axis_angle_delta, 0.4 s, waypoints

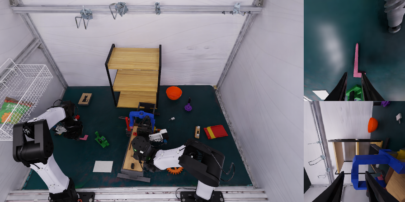R 314 -46 200, 99 -16 0, 0 3 -100, 49. L 317 358 35, -1 0 -100, 99 -12 -1, 32. Camera -139 -67 873, 66 0 -75, -1 -100 0

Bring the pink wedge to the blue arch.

right position: 0.0 0.0 -0.1; rotation: -0.60 0.20 0.78 0.7; gripper: 5.0
left position: 0.4 0.0 -2.2; rotation: 0.02 -0.88 -0.48 0.8; gripper: 3.2
